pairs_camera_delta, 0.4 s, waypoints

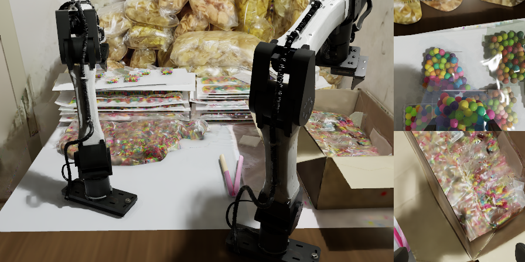R 319 -118 899, 21 56 80, 91 18 -37, 94. L -338 -218 1307, 5 51 86, 100 2 -7, 40. Camera 642, 0 -88 -48

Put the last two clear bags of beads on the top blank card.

R: position x=+0 y=+0 z=+0 | L: position x=-77 y=-9 z=+40 rotation rx=+1.8 ry=-10.8 rz=-4.5 grip=-6
